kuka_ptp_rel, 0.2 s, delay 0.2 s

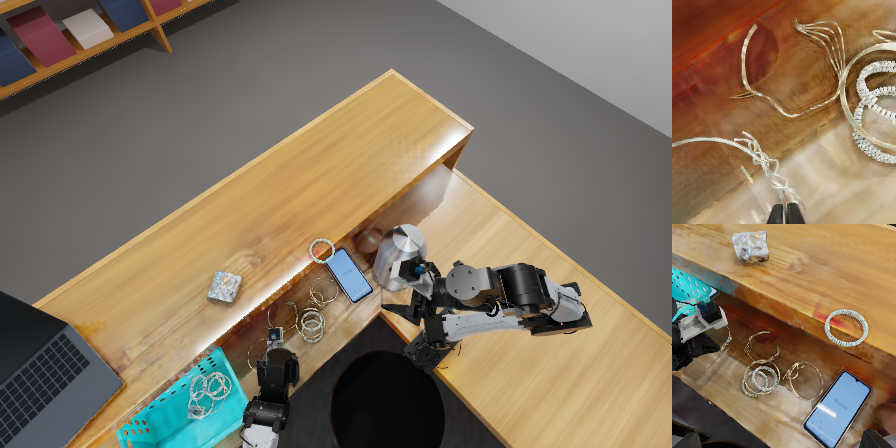R joints 50 44 86 -74 15 9, 146 -204 386, 72 47 -52, 54 -84 -1, 79. L joints -50 82 44 -15 -11 -10, 256 58 85, 53 -33 -79, -58 -81 -6, 4. Camera 68 21 1092, 34 -30 -89, -67 -75 0

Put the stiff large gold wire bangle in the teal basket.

R: GRIP(79.3)
L: PTP_REL {A1 5.64, A2 -4.63, A3 0.26, A4 -5.05, A5 4.70, A6 5.36}
L: GRIP(0.0)
